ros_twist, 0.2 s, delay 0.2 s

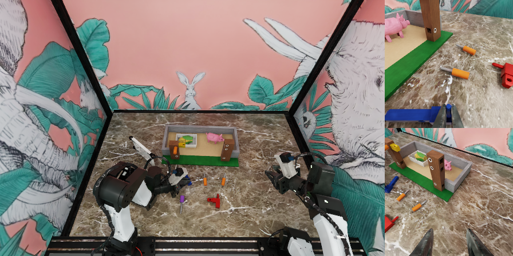R 245 -258 192, 73 45 -51, 52 -85 0, 43. L 267 80 38, 36 -87 -33, -92 -40 4, 8. Camera -106 61 884, 64 0 -77, 1 -100 1

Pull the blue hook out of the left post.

right_twist: {linear: {x: 0.000, y: 0.000, z: 0.000}, angular: {x: 0.00, y: 0.00, z: 0.00}}
right_gripper: {position: 0.043}
left_twist: {linear: {x: -0.002, y: 0.002, z: 0.000}, angular: {x: 0.00, y: 0.00, z: 0.00}}
left_gripper: {position: 0.000}
